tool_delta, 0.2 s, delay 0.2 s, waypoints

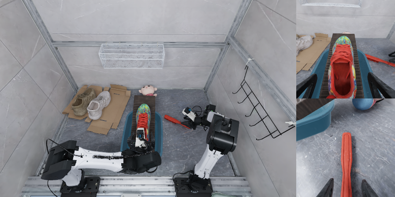R 258 833 506, -68 62 39, 50 0 86, 44. L -25 698 338, 4 22 97, 100 -3 -3, 94. Camera 899, 1 76 65, 100 -1 0

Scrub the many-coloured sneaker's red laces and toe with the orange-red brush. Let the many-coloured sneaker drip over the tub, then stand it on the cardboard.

R500497501501500501499 L498496500501499504501
